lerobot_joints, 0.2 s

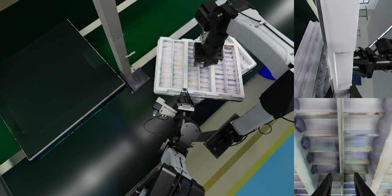R joints -16 103 88 -81 -4 29, 308 -252 143, -7 8 -99, -61 -79 -2, 38. L joints -71 101 25 70 -23 -92, 246 -124 142, 76 -64 -9, 6 -7 100, 21. Camera 169 97 733, 22 -14 -96, -54 -84 0
{"right_j1.pos": -16.5, "right_j2.pos": 102.5, "right_j3.pos": 88.4, "right_j4.pos": -80.6, "right_j5.pos": -3.9, "right_j6.pos": 28.6, "right_grip.pos": 41, "left_j1.pos": -70.9, "left_j2.pos": 100.8, "left_j3.pos": 24.9, "left_j4.pos": 70.0, "left_j5.pos": -22.8, "left_j6.pos": -91.6, "left_grip.pos": 23}

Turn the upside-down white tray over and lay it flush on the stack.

{"right_j1.pos": -16.2, "right_j2.pos": 103.4, "right_j3.pos": 88.4, "right_j4.pos": -81.2, "right_j5.pos": -3.9, "right_j6.pos": 28.8, "right_grip.pos": 41, "left_j1.pos": -70.9, "left_j2.pos": 100.8, "left_j3.pos": 24.9, "left_j4.pos": 70.0, "left_j5.pos": -22.8, "left_j6.pos": -91.6, "left_grip.pos": 0}
